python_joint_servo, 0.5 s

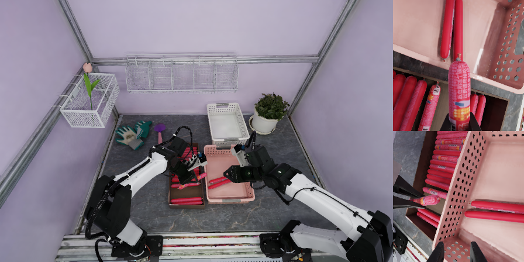R joints 36 67 51 -33 -17 30, 233 -73 161, 33 61 -72, 30 -79 -53, 28. L joints -29 90 63 -47 32 32, 238 66 103, -6 -58 -82, -90 -32 29, 16. Camera -113 67 870, 64 -1 -77, -2 -100 0
right.servo_j([0.637, 1.177, 0.887, -0.571, -0.298, 0.527])
right.gripper.move(0.028)
left.servo_j([-0.510, 1.575, 1.094, -0.818, 0.554, 0.559])
left.gripper.move(0.016)

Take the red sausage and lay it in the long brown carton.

right.servo_j([0.422, 1.348, 1.076, -0.881, -0.528, -0.244])
right.gripper.move(0.027)
left.servo_j([-0.587, 1.493, 1.038, -0.905, 0.305, 0.848])
left.gripper.move(0.010)
